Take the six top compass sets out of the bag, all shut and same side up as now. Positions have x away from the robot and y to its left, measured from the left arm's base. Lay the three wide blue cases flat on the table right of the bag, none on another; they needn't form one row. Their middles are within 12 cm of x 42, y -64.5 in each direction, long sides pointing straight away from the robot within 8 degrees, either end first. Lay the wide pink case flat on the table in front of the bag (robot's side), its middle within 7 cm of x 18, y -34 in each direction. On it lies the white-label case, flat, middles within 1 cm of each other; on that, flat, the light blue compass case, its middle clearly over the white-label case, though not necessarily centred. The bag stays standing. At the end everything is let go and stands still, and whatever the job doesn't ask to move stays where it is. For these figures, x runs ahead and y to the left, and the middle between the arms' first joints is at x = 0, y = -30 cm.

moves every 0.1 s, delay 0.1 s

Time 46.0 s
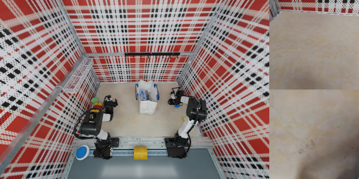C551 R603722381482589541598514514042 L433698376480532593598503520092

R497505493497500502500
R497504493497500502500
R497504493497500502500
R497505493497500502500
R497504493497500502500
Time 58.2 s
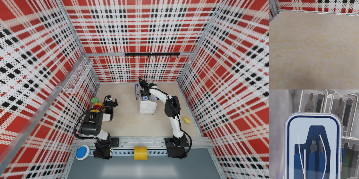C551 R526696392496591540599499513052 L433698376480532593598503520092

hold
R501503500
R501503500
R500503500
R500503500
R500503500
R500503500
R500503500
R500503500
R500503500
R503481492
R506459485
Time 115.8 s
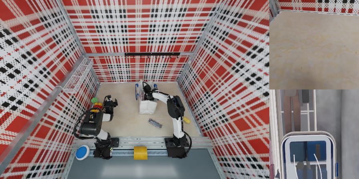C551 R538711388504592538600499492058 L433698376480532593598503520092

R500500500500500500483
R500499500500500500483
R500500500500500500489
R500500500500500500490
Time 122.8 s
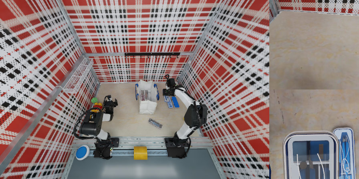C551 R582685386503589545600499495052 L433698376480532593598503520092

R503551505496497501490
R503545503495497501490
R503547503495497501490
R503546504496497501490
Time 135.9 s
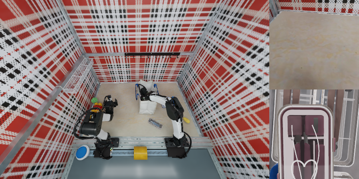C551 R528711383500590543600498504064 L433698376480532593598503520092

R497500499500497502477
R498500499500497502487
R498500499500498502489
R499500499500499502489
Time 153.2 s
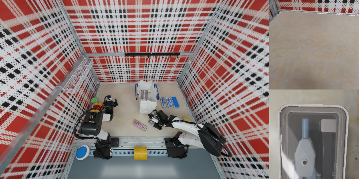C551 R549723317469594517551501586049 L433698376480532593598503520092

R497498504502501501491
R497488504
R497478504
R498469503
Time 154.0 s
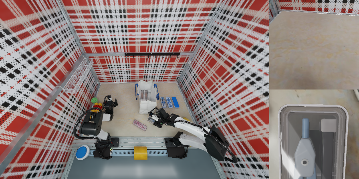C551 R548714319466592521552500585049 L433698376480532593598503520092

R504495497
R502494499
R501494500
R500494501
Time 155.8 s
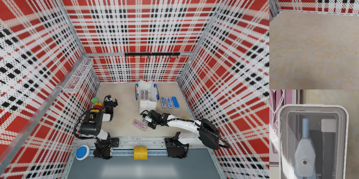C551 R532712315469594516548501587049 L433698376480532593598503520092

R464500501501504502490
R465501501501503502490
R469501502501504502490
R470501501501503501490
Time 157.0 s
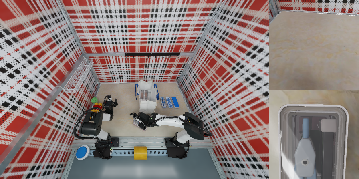C551 R512714314467593517551502586049 L433698376480532593598503520092

R499514500
R501516500
R503516499
R504514498
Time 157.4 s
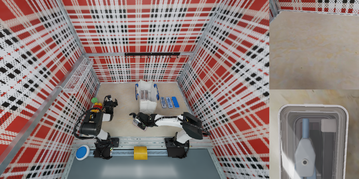C551 R511715315466592518551502586049 L433698376480532593598503520092

R504511498
R504510498
R504510498
R504511498
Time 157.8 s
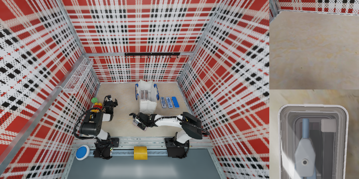C551 R511716314466592518551502586049 L433698376480532593598503520092

R504509499
R503506500
R501503500
R501503500
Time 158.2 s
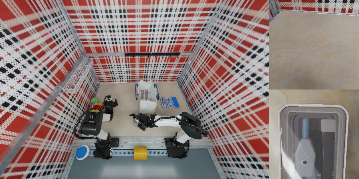C551 R512717314467593518551501586049 L433698376480532593598503520092

R501502500
R501502500
R501502500
R501502500
R501502500
R501502500
R501502500
R501502500
R501502500500500499520
R501502500500500499520
R501501500500499499515
hold
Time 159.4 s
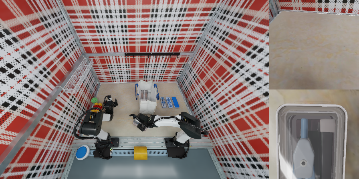C551 R512718314467593519552501586067 L433698376480532593598503520092

R501499499
R501499498
R504486497
R507473495
R509460494
R506449495
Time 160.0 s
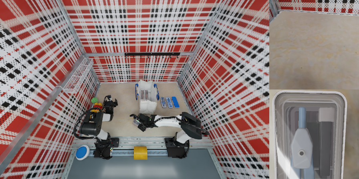C551 R514717314470594518552500586067 L433698376480532593598503520092

R512442492
R521441488
R530438484
R535436483
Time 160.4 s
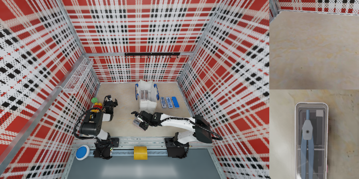C551 R516700312466592520551501586067 L433698376480532593598503520092

R528455486499500497500
R521477490498500496500
R514496493498500495500
R509500496498500496500
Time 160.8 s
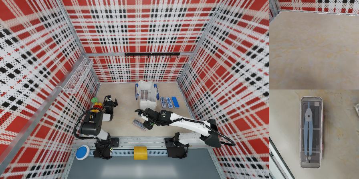C551 R522686309466592520551501586067 L433698376480532593598503520092

R504497498
R502496499
R501496500
R499496500
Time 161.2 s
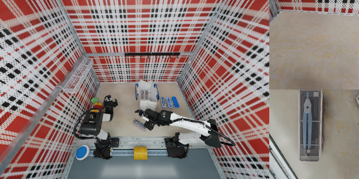C551 R524687308469593518551500586067 L433698376480532593598503520092

R498496500
R499497500
R499498500
hold
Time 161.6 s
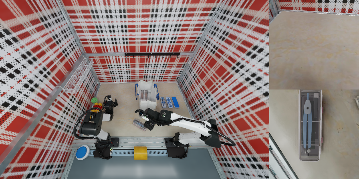C551 R524686308468593518551500586067 L433698376480532593598503520092

hold
hold
hold
hold
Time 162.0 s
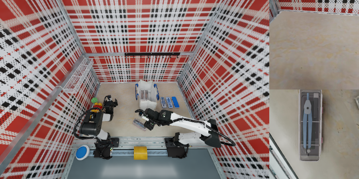C551 R524686308468593518551500586067 L433698376480532593598503520092

hold
hold
hold
hold
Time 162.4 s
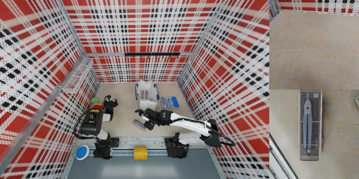C551 R524686308468593518551500586067 L433698376480532593598503520092

hold
hold
hold
hold
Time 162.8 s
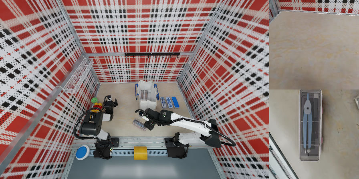C551 R524686308468593519551500586067 L433698376480532593598503520092

done
